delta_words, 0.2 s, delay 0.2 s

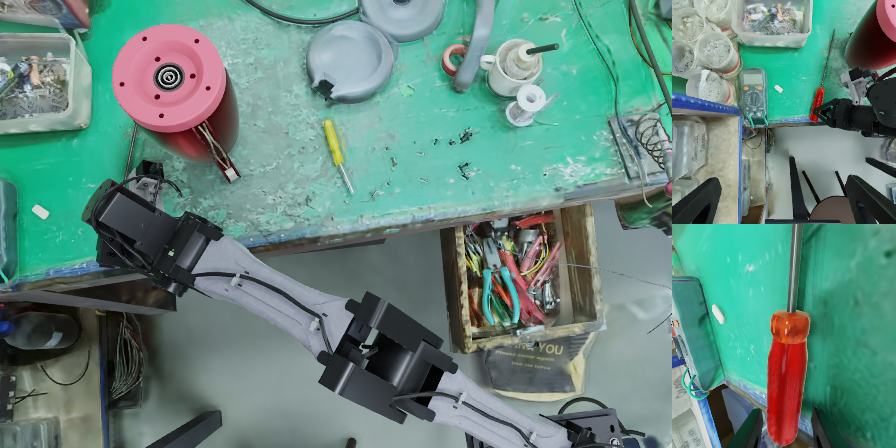R -316 777 127, -67 74 9, 74 68 -4, 36. L -407 481 45, -8 87 48, 99 2 12, 92. Camera 801, 0 98 20, 100 0 0

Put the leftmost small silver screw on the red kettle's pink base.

R right 80 up 44 near 25 tipnear 8 cw 21 tipright 11 close 9 L right 0
